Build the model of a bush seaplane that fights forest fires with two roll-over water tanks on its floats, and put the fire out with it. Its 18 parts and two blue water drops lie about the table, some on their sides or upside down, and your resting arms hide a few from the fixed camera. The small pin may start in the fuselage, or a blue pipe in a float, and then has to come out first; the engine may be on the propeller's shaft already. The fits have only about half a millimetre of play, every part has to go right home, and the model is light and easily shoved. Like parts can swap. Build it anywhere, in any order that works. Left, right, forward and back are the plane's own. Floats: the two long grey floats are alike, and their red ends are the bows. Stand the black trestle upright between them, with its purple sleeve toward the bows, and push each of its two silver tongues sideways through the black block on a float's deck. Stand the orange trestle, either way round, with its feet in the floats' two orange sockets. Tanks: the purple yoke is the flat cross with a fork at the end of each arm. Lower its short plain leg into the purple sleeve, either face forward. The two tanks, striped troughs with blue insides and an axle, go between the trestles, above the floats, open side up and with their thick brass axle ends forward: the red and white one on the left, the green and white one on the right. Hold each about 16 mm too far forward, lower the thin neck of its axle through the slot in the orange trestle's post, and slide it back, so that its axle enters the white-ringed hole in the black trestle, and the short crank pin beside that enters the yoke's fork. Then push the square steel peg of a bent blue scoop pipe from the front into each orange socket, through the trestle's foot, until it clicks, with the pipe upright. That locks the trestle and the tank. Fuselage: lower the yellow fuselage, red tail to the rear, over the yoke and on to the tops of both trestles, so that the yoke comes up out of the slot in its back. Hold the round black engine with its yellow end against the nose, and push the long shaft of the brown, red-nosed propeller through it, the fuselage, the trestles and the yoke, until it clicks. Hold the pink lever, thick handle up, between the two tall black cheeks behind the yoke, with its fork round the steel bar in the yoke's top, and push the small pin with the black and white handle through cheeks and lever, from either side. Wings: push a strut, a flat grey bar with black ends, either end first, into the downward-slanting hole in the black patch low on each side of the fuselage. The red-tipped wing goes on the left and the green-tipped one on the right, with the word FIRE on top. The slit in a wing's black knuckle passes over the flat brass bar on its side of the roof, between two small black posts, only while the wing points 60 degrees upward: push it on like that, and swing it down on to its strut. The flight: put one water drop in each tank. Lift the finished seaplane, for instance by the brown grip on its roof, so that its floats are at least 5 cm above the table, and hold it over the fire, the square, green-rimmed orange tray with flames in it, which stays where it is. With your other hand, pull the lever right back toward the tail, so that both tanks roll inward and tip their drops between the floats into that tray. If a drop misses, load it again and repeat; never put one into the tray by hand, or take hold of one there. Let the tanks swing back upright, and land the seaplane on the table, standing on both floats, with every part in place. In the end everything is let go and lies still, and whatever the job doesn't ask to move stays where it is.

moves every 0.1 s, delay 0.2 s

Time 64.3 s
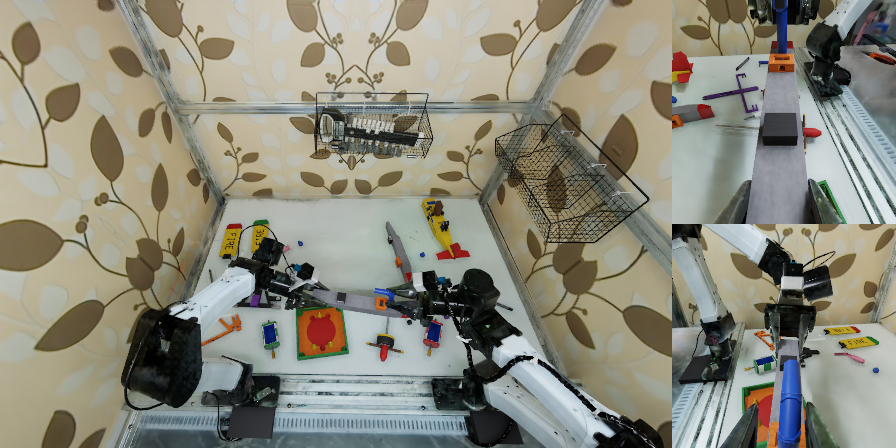C550 R528654324401506515515501599029 L492671332593533483483497402034

R501513504495503499500 L501498499
R501513504495503499500 L500498499
R501512504495503499500 L500498500
R501512504495503499500 L500498500
R501512503495503499500 L501498499
R501512503495503499500 L501498499
R501512504495503498500 L500498499
R501514504495503498500 L500498500
R501513504495503498500 L500498499
R501513504495503498500 L500498499
R501513504495503498500 L500498499
R501513504495503498500 L500498499
R501513504495503498500 L501498499
R501513504495503498500 L501498499
R501512503495503499500 L501498499
R501510502496502499500 L500498499
R501506502497502499500 L500498499
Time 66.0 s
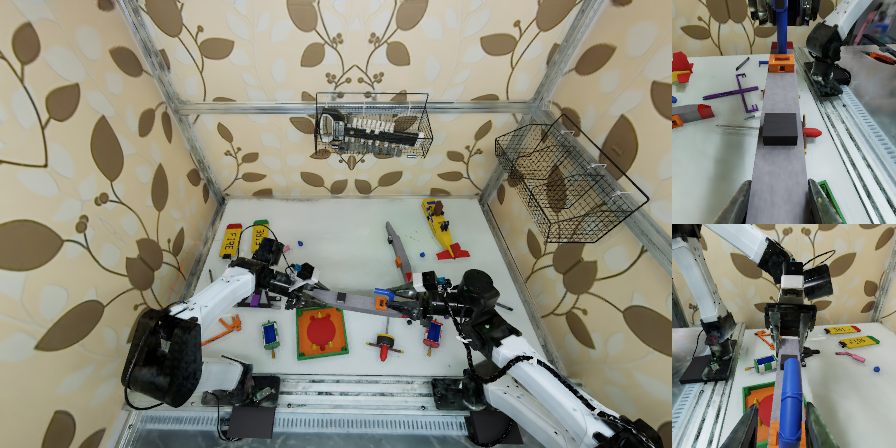C550 R528655324401506515515503599029 L492671332593533483483497402034

R501502503 L500498499
R501502503 L500498499
R500502503 L500498499
R500501502 L500498499
R501500502 L500498499
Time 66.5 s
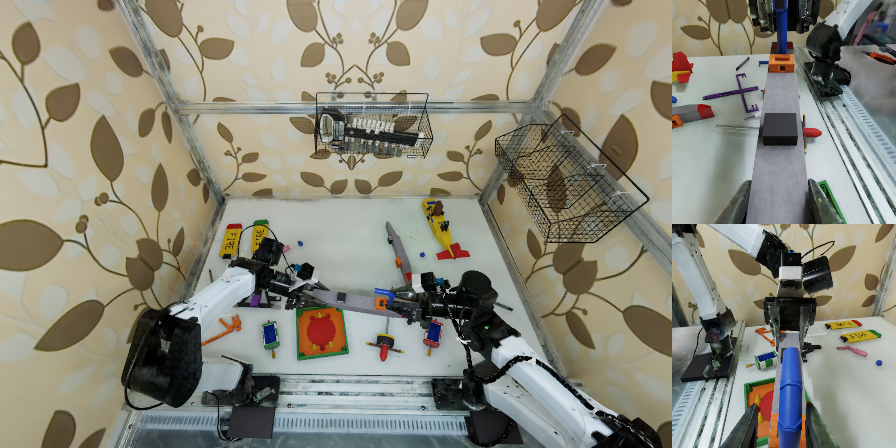C550 R528656324401507515516504599029 L492671332593533483483497402034

R501500502 L500498499
R500501502 L501498499
R500501502 L501498499
R500501502 L501498499
R501503502499501499500 L500498499
R501506502498502497500 L500498499
R502507502498502495500 L500498499
R503507502499503494500 L500498499
R502503502500503495500 L500498499
R501497502502502496500 L500498499
R501494502503502498500 L500498499
R500493503503501499500
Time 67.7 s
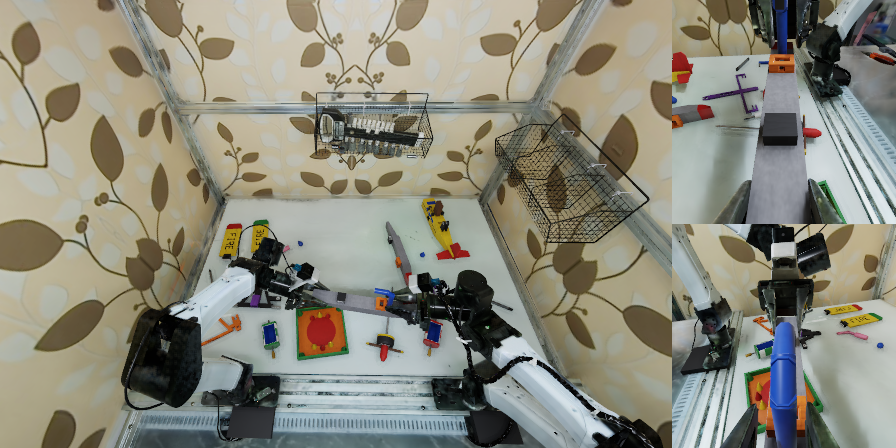C550 R529661325403514517519509598029 L492671332593533483483497402034

R500494502503501500500 L500498499
R500493502 L501498499
R500493502503501500500 L501498499
R500493502
R500493502503501500500
R500492502503500500500
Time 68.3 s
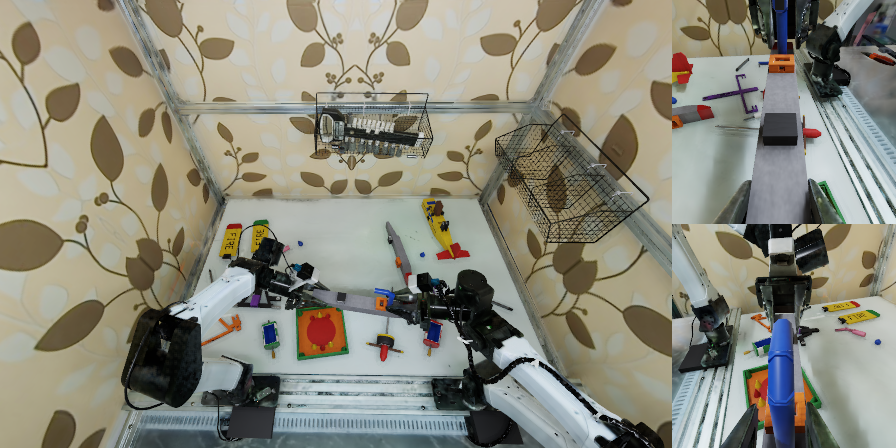C550 R529661325403516518520509598029 L492671332593533483483497402034

R500492502503500501500
R499492502503500501500
R499491501504500501500
R499491501504500501500
R499491502503500501500
R500492502503500501500
R500492502503500501500
R499491502504500501500
R499491501503500501500
R499491501503500501500
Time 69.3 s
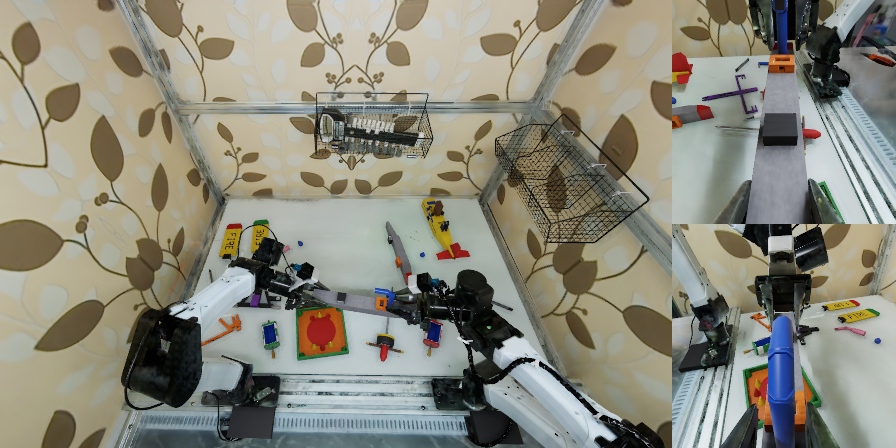C550 R529661325403516518520509598029 L492670331593533482483496402034

R499491502503500501500
R499492502503500501500
R499492502503500501500
R500491502504500501500
R500491502504500501500
R499491502504500501500
R499491501504500501500
R499491501504500501500
R499491502503500501500
R500491502503500501500
R500492502503500501500
R499491502504500501500
R499492501503500501500
R499491501503500501500
R499491502504500501500
R499492502503500501500
R499492502503500501500
R500491502504500501500
R500491502504500501500
R499491502504500501500
R499491501503500501500
R499491501504500501500
R499491502504500501500
R499492502503500501500
R500492502503500501500
R500491502504500501500
R499491502504500501500
R499491501503500501500
R499491501503500501500
R499491502504500501500
R500491502503500501500
R500491503503500501500
R500489502503500501500
R500487502503500501500
R500486501504500501500
R500486501503500501500
R500487501
R500488501503500501500
R500489501503500501500
R500490501
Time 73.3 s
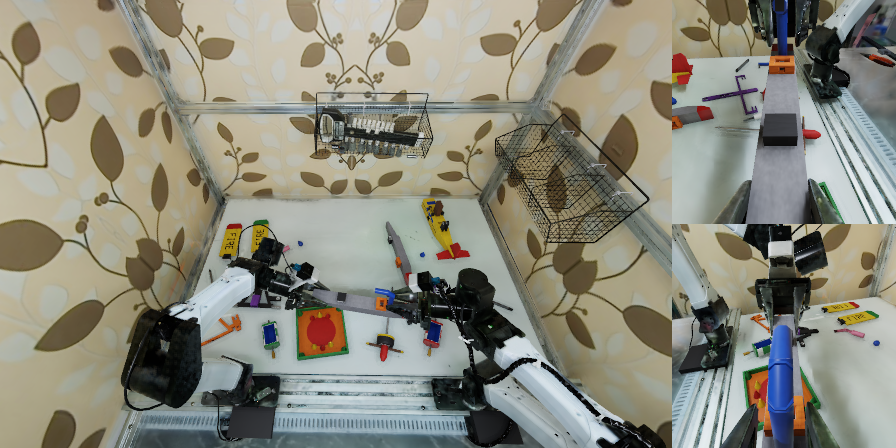C550 R529659325403516518520508598029 L493670331593532482483496402034

R500491501
R500490501
R500490501
R500490501
R500490501
R500490502
R500492501
R500496501
R500498500
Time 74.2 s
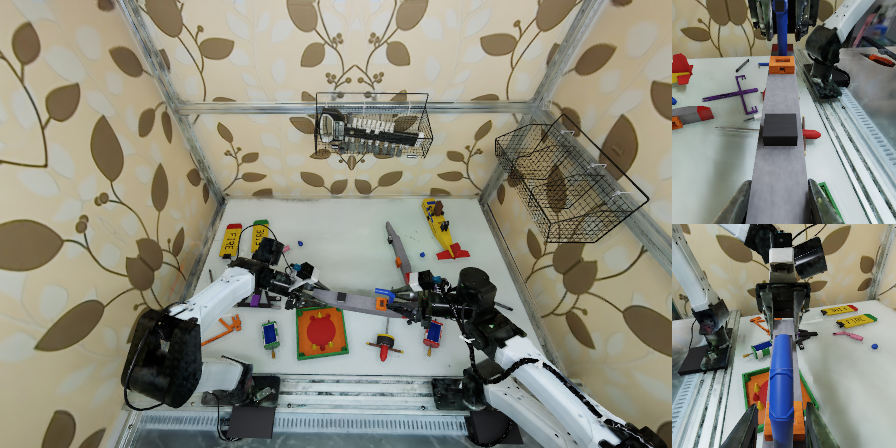C550 R529658325403515519520507598029 L493670331593532482483497402034

R500498500
R500498500
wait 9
R500500500500500500470
R500500500500500500470
R500500500500500500488
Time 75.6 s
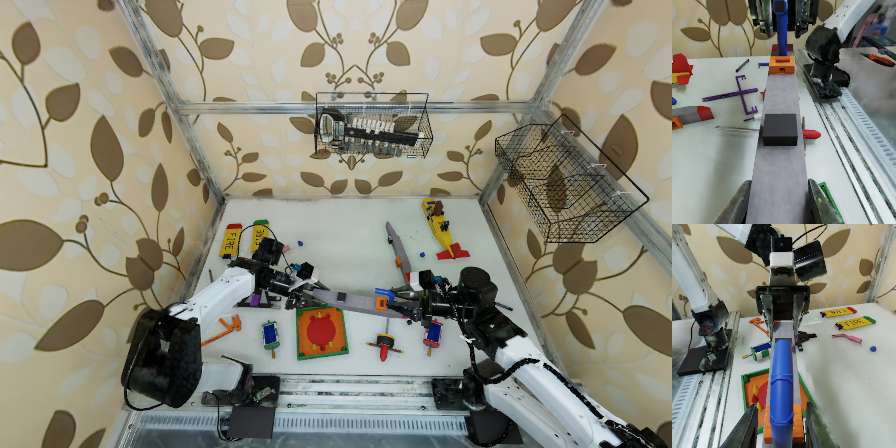C550 R529657325403515519520506598021 L493670331593532482483497402034

R500500500500500500489
R500500500500500500489
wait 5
R501501500
R502501500499500499490
R504503499
R506504499498500499490
R507505499
R507506499497501499490
R507506499
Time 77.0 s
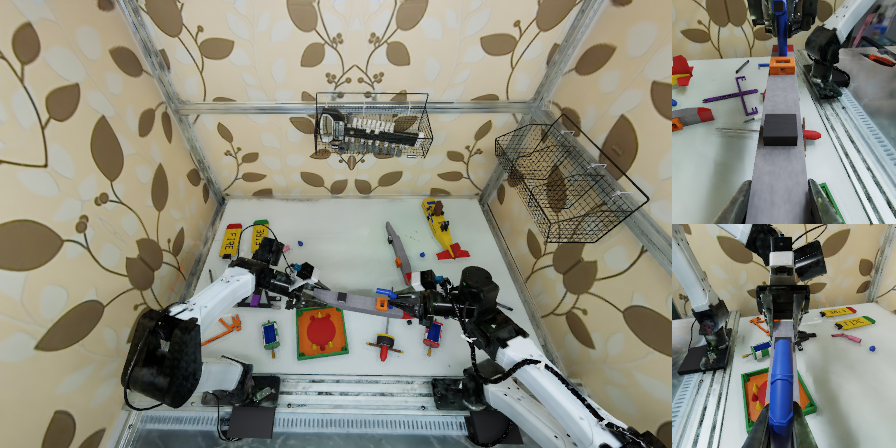C550 R531657325403515519520506598012 L493670332593532482482497402034

R508506499
R508506499
R508505499
R508505499
R508504499
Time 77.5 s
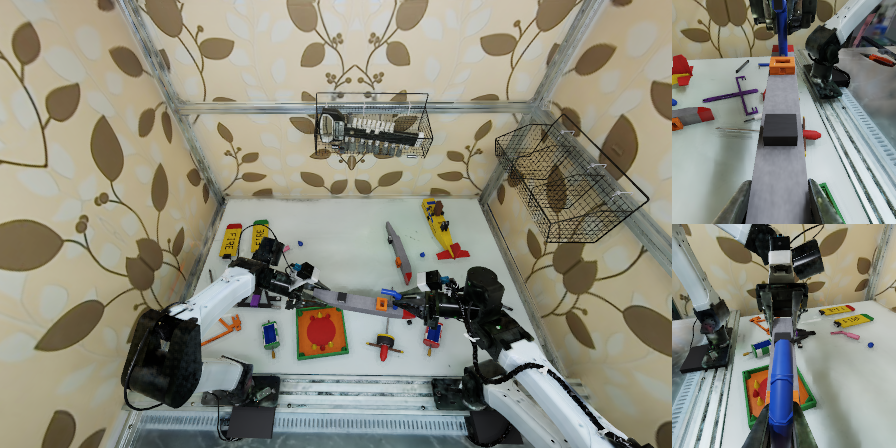C550 R533657324403515519520507598012 L493670332593532482482497402034

R507503499
R507502498
R506502496
R506502495
R506502494
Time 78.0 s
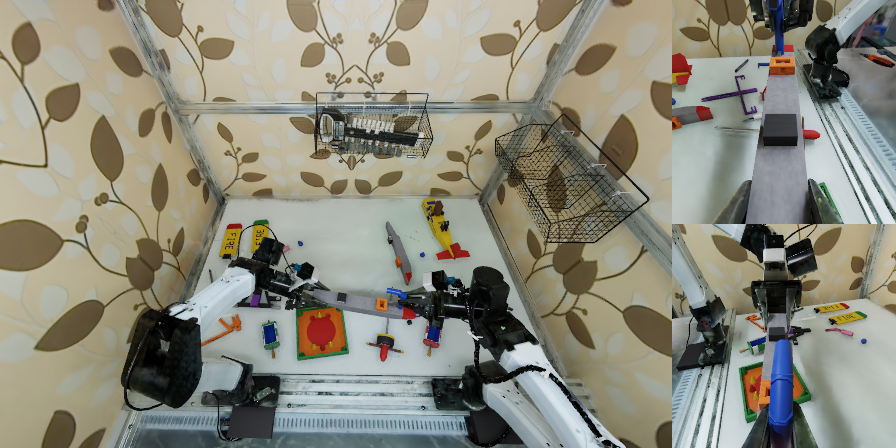C550 R537657325404515522523506597012 L493670331593532482482496402034

R506501495499498500490
R505501495
R503501495499498500490
R502501495
R500501495
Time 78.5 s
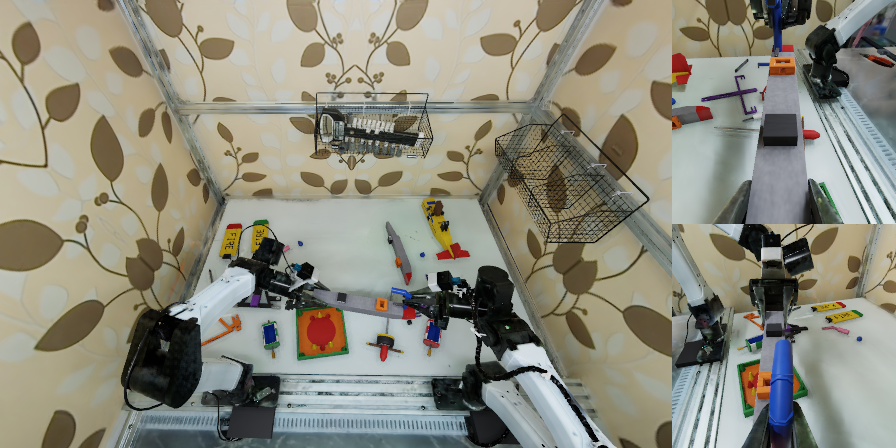C550 R539657325404516523524505597012 L493670331593532482482496402034

R500501496
R499501496
R499501496
R499501497
R499501497
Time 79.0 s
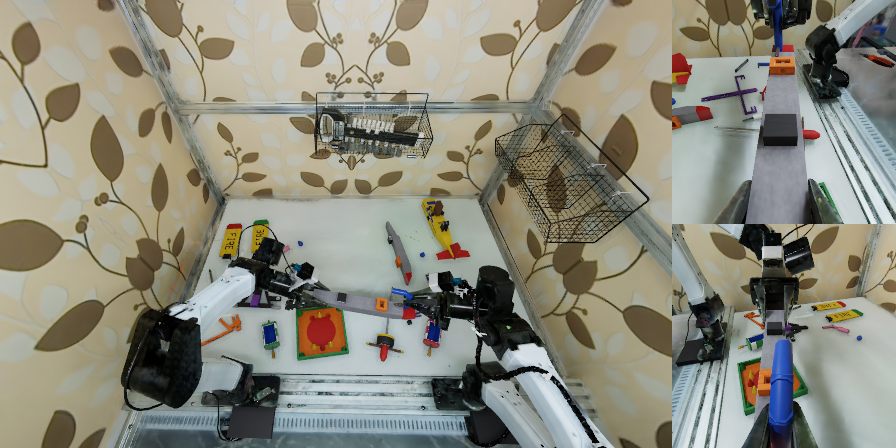C550 R540657325404516522523505597012 L493670331593532482482496402034

R499501497
R499501496
R499501497
R499501497
R500501497
R500501497
R500501497
R500501498
R500501498
R499501498
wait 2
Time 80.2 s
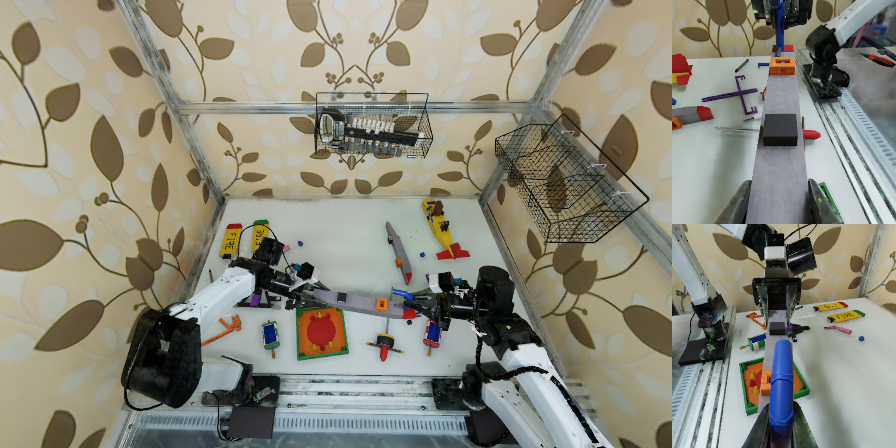C550 R540657324404516521523506597012 L493670331593532482482496402034

R502499497 L496503501
R505497495497499500490 L493505502
R508493498495501498490 L488506515500497500490
R509490501493502496490 L483503528500494500490
R504494504489503493490 L483501539502493499490
R500502506486503491490 L485501541502493499490
R497509509485505489490 L487503540502493499490
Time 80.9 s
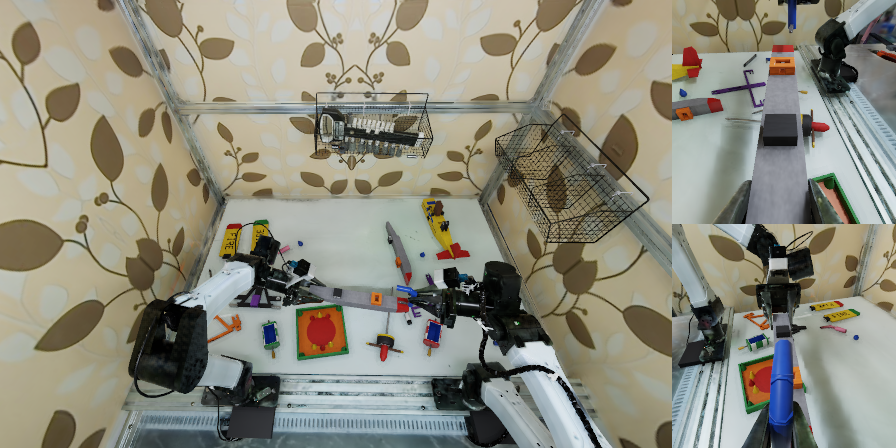C550 R542653325404518523525507597012 L489672337593533487487498401034

R498511507488505491490 L492502527501495499490
R498511508489506490490 L491508527501495499490
R497511510488507489490 L489514530501494499490
R495509512487507487490 L485520538501493499490
R497509511488507489490 L487515531502494499490
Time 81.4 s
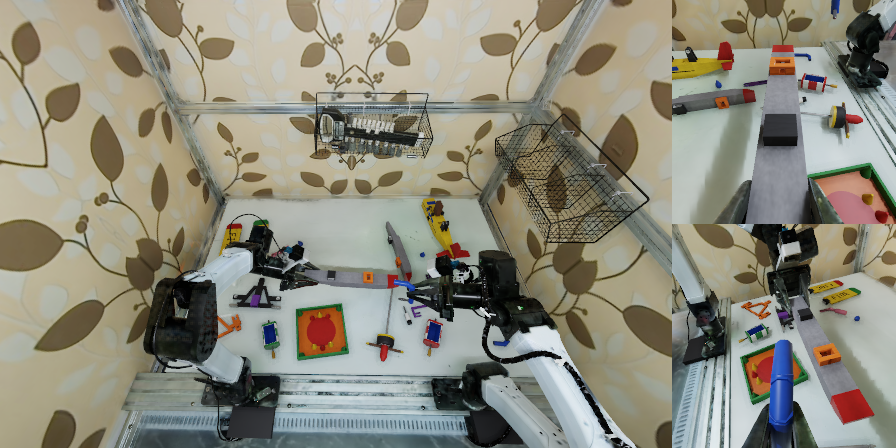C550 R541652328408530523529515595012 L485675351594534495494500400034

R499511511489507489490 L487515529503494499490
R499513510489508488490 L485517529503494499490
R497512511489507486490 L482524534502493499490
R498509509491507489490 L485520527500494499490
R499514510492507488490 L484520525501495499490
